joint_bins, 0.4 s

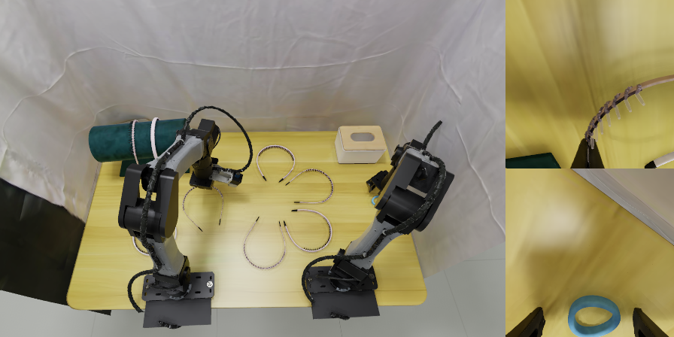R joints -36 103 60 -46 0 23, 242 -407 15, 1 0 -100, -86 -50 0, 75. L joints -15 99 68 -57 0 88, 297 152 62, 1 0 -100, -97 23 -1, 3. Camera -161 26 925, 51 -2 -86, -5 -100 0

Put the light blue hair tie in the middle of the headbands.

127 128 127 130 128 127 156 115 161 173 116 129 80 0
